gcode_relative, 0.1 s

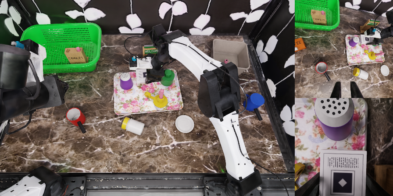R 454 -7 47, 1 44 -90, 99 11 6, 64. L 238 219 307, 64 -16 -75, 4 -97 24, 16. Camera -3 -2 719, 45 -1 -89, 0 -100 1

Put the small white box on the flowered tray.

T1 G91 G1 X0.3 Y-0.2 Z-0.4 A0.0 B0.0 C0.0 S53.4
T2 G91 G1 X0.0 Y0.0 Z0.0 A0.0 B0.0 C0.0 S15.9
